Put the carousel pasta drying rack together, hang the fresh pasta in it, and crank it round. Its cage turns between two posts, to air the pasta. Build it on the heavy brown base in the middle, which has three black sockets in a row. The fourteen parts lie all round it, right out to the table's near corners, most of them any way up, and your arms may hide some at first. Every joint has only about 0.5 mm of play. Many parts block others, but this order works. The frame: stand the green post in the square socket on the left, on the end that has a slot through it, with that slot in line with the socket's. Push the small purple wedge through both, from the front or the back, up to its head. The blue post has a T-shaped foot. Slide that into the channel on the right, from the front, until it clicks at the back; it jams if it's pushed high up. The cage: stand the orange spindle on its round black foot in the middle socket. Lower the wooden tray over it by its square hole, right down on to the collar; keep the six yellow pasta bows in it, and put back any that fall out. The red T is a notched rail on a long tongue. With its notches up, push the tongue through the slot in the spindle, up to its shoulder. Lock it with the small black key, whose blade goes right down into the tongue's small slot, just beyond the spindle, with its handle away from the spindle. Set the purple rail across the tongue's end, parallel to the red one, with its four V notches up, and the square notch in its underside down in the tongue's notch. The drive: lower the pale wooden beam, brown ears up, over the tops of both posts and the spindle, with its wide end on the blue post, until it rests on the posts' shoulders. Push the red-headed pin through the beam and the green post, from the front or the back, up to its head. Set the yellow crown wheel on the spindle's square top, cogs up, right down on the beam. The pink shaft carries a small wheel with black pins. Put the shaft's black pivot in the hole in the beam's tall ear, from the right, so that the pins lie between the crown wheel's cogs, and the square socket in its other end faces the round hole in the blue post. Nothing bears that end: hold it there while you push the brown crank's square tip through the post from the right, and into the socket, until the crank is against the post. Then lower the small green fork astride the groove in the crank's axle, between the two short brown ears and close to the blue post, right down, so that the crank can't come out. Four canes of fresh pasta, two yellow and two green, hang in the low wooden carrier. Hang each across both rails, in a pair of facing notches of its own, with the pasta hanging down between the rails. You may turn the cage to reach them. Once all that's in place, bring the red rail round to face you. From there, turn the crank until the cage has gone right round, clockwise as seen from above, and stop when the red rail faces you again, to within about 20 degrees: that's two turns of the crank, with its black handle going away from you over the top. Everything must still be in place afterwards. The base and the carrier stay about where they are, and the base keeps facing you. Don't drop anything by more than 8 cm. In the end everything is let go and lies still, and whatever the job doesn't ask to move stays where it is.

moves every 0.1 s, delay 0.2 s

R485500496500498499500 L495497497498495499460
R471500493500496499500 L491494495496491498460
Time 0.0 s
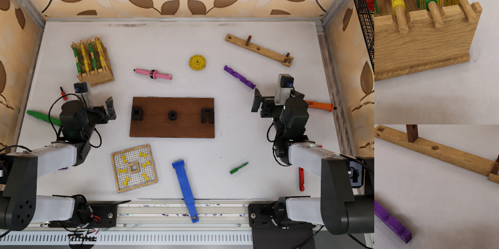C571 R571688346500540592600499501103 L425697343498552585600497504103

R472500492500496499500 L491493495497491498460
R470498490501497499500 L488489496497488497475
R470495490502498499500 L486489495495486496484
R461494488502496499500 L484488493494484496500
R475495491 L488490495496487497500
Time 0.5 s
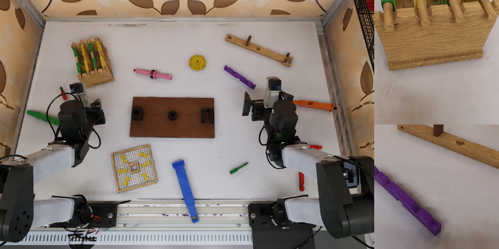C571 R559689344494541591600497508103 L422696340491556582599495514039

R478495491502499500500 L486493493494486497500
R474496490501499499500 L485495491493485497500
R463496488502497499500 L482490490493483496500
R474496491 L485489493496487497500
R477494494502500500500 L485490492495486497500
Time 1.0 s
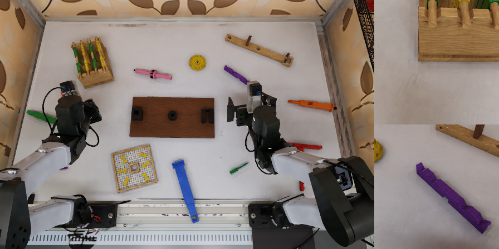C571 R544689339486541590598494518103 L417693338481562576595492531039

R473495494502500499500 L484492490493485497500
R461495492502497499500 L481489489493483497500
R472495496 L484490491495486498500
R475495497501500500500 L483490489495485498500
R472496495501500499500 L482492488494484498500
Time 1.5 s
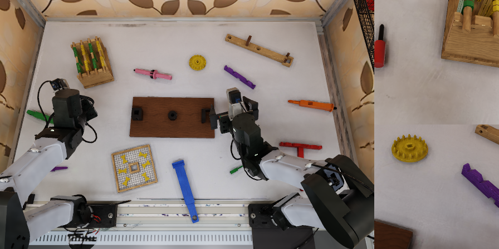C571 R531688335480540590597492525103 L413689337473567569589490544039

R460496492501497499500 L479488488493482497500
R457497491501496498500 L478486487494481497500
R460497492501497498500 L478487485493481497500
R460497492501498498500 L479490483492481497500
R460497492501497498500 L478490482491481497500
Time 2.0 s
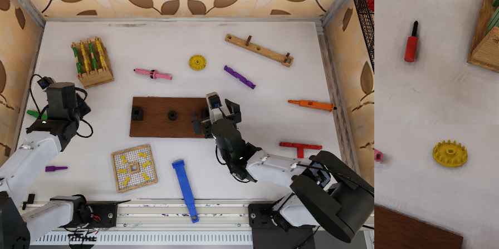C571 R516687331475539588594489532103 L408686334465573559579489560039

R460497491501497498500 L478490483491480498500
R460498491501497498500 L479492482490480498500
R459498491501497498500 L479495481489481498500
R458498491500497498500 L479495479488481497500
R460498490500497498500 L479494479488481497500
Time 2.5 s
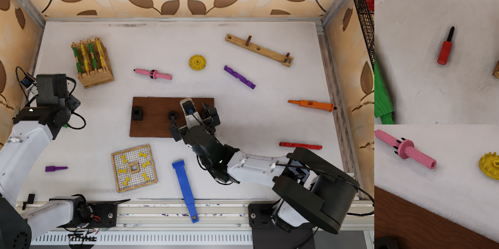C571 R498686326468539586591487540103 L402681331459579546564489576039

R460499490501497498500 L480493479489481497500
R464500490501497497500 L481494479489482498500
R468502492500497497500 L483495479489484499500
R479500495 L487497482491488500500
R483499497501499498500 L490498484492490500500
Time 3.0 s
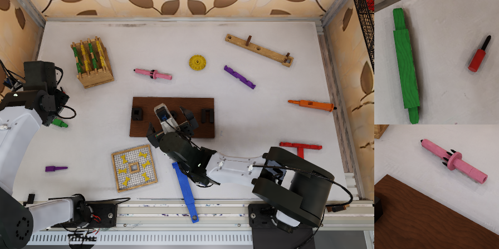C571 R481686322462539584587484547103 L396677328456584531547493588039

R485500496 L491498485493492501500
R484501496501499498500 L491497488494492501500
R484500496 L491497490494493501500
R487500497 L491497490495494501500
R491500498 L492497491495495502500
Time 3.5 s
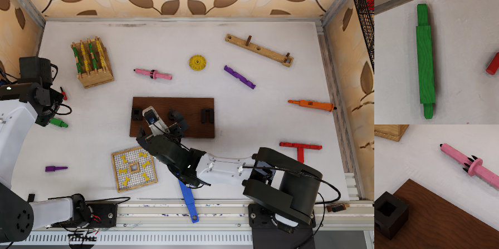C571 R475686320460539583586484549103 L394677325456587524540496592039

R491500498501500498500 L494498491495496502500
R491500498 L495498493496497502500
R489499498501499498500 L495498494496498502500
R490500497 L495498494496498502500
R493500498 L495498494496498502500
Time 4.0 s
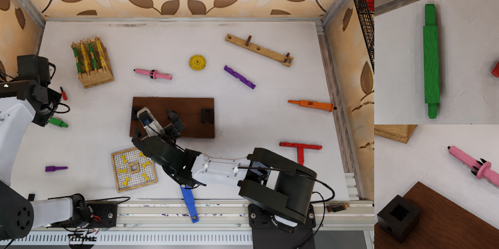C571 R472686320459539583585483550103 L393676325456587522538496593039

R495501499 L495499495497498502500
R496500499 L496500495498498502500
R496500499 L498500497
R497500499
R498500499
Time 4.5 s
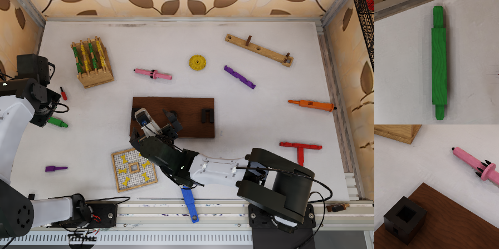C571 R471686319459539582585483550103 L392676323454587518536500593039

hold
hold
hold
hold
hold
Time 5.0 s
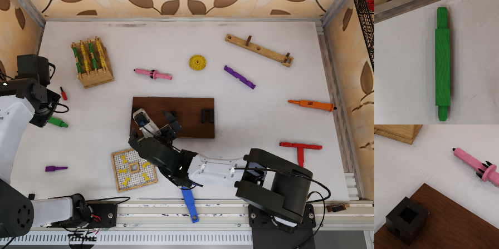C571 R471686319460539583585481550103 L392676323453587517536500593039

L497512503
L493524505
L489537507
L487546508
L489538510
L490537513503502500500
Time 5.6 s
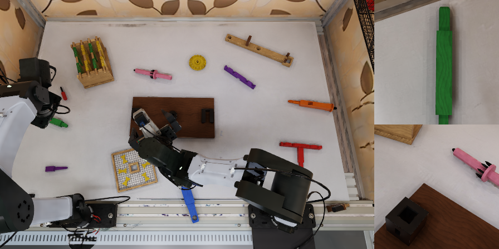C571 R471686319460539583585481550103 L389685323453587515533502594039

L489537514504503500500
L491534512503503500500
L491532511503503499500
L492527512503503499500
L493523510503503499500
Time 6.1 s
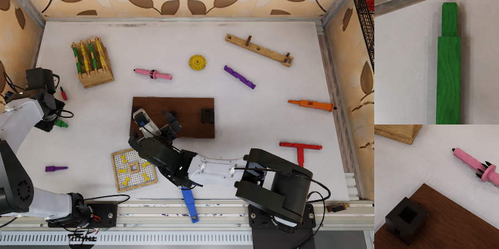C571 R471686319460539583585481550103 L384698326452586514533503594039

L494522507502503499500
L495520505502503498500
L497516504502503498500
L498515503501502498500
L499514503501503498500
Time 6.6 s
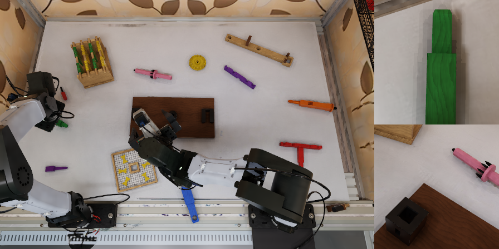C571 R471686319460539583585481550103 L381705328451586516533501594039

L499515502500503498500
L499513500500503498500
L499514500500502498500
L499514500500502498500
L501513499499502498500
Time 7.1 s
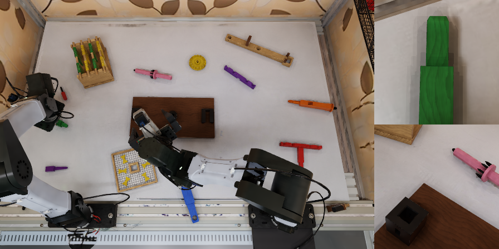C571 R471686319460539583585481550103 L379708330451585517533500594039

L502510498499503498500
L503507498500503498500
L503506498500503498500
L503506497500502498500
L503506497500502498500
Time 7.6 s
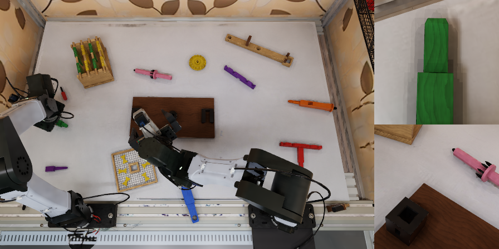C571 R471686319460539583585481550103 L378709330451585517533500594039

L503505498
L502502500
hold
hold
hold
